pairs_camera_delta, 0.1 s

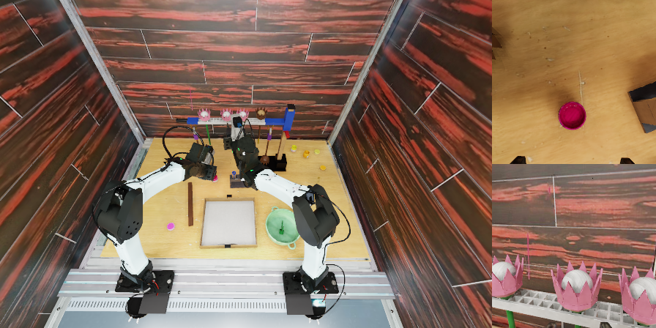R -58 -152 774, -29 -83 48, 95 -21 21, 26. L -174 37 921, 19 10 98, 95 23 -20, 56. Camera 859, 2 -63 -78

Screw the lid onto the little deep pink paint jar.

R: position x=+0 y=+0 z=-1 rotation rx=+0.0 ry=-0.1 rz=+0.0 grip=+1 | L: position x=+0 y=+14 z=+6 rotation rx=-2.9 ry=-2.6 rz=+0.8 grip=-1
